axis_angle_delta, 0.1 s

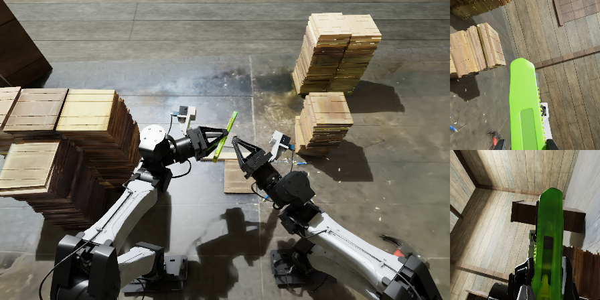R 251 -34 321, 76 60 25, 24 9 -97, 0. L 285 2 309, 33 -94 1, -26 -8 96, 33. Camera -117 9 875, 53 -2 -85, -5 -100 -1

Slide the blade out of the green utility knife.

right position: -0.7 1.2 -1.3; rotation: -0.45 0.40 -0.80 3.4
left position: 0.0 0.0 0.4; rotation: -0.49 -0.87 0.02 0.6; gripper: 0.0
